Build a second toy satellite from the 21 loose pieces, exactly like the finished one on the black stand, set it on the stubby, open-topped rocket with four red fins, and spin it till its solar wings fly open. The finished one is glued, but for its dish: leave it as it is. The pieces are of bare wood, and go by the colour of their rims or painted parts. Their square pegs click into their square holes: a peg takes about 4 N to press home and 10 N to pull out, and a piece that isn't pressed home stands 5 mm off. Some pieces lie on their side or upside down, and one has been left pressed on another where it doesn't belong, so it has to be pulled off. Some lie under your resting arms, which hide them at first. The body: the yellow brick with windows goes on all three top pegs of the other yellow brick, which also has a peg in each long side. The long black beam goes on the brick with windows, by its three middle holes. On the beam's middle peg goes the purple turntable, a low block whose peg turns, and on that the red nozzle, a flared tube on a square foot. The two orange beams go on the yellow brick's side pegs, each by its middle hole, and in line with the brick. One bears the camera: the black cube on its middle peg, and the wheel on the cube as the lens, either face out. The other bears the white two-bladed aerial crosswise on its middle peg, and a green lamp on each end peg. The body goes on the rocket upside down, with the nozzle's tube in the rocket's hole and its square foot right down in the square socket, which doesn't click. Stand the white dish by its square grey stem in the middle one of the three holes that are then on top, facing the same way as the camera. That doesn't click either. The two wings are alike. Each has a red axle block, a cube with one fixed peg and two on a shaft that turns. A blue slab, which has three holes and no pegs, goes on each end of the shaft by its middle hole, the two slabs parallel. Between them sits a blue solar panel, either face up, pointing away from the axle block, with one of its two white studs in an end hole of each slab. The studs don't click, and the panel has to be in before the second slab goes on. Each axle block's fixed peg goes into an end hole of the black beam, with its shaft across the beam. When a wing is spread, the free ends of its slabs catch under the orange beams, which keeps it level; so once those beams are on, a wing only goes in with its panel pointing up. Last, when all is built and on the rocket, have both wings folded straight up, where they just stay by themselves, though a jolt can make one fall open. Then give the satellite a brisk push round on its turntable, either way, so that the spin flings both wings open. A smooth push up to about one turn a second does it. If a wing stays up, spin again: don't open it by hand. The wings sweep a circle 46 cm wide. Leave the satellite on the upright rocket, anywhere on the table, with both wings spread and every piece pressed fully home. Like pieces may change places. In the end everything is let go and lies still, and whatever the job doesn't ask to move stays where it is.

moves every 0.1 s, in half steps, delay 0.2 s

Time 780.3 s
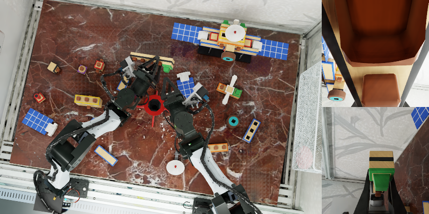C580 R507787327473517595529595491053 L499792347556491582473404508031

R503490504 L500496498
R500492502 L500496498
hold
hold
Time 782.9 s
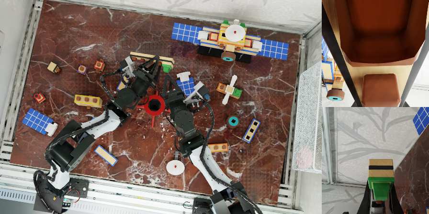C580 R508786329475515596527596492053 L499791347556491582473404508031

R493512544
R494510539
R492506538
R491506534
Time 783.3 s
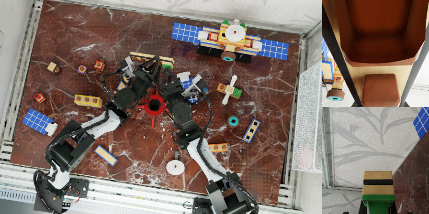C580 R507788336477515596527596491053 L499791347556491582473404508031

R492508530
R497510517
R499510508
R501510504500500500495
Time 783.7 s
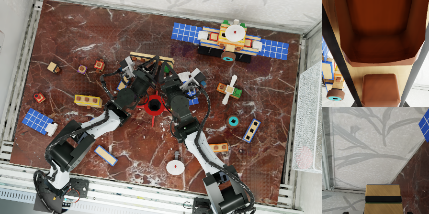C580 R506787341476514596526596492053 L499791347556491582473404508031

R501510504500500500495
R501510504
R501510504
R500506502
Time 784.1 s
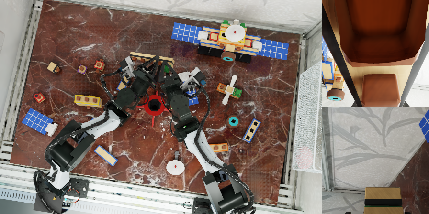C580 R506788341476515596527596492049 L499791347556491582473404508031

hold
R500496500502500500492
R500498500502500500492
hold
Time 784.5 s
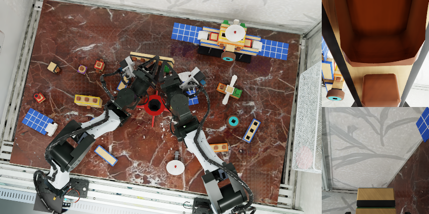C580 R506789341476515596527596492045 L499791347556491582473404508031

hold
hold
hold
R500504500498500498460
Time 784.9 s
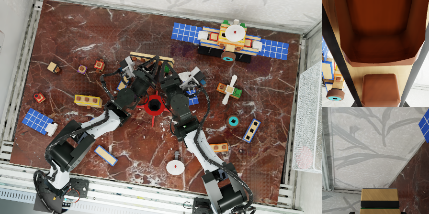C580 R506788341476514596526596493042 L499791347556491582473404508031

R500504500498500498460
R500502498500500500471
R500502498500500500471
R500502498500500500471
